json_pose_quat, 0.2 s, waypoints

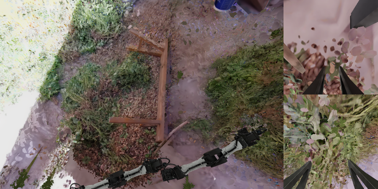R 162 -1006 278, 20 -78 -60, -97 -24 0, 90. L 82 -236 33, -1 -37 -93, -100 5 -1, 33. Camera 70 -101 1520, 44 -8 -89, -18 -98 0
{"right": {"position": [0.162, -1.006, 0.278], "rotation": [0.274, 0.705, -0.551, 0.353], "gripper": 0.090}, "left": {"position": [0.082, -0.236, 0.033], "rotation": [0.133, 0.676, -0.712, 0.136], "gripper": 0.033}}

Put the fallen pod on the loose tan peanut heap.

{"right": {"position": [0.156, -0.984, 0.294], "rotation": [0.264, 0.713, -0.553, 0.340]}, "left": {"position": [0.082, -0.226, 0.009], "rotation": [0.120, 0.680, -0.714, 0.117], "gripper": 0.032}}
